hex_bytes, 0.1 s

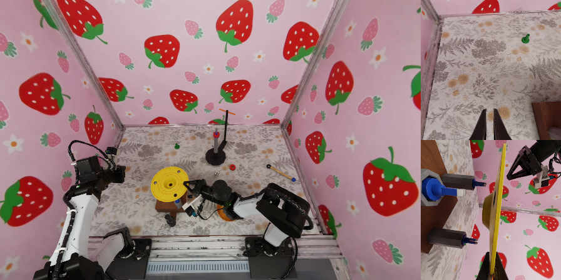R -112 727 348, -90 10 42, -12 -99 -2, 5. L -407 693 409, 6 66 75, 100 0 -8, 9. Camera 898, -1 77 64, 100 1 0

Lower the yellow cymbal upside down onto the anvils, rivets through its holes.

7FF7FD7FC800800800FFF800800800800800800E76
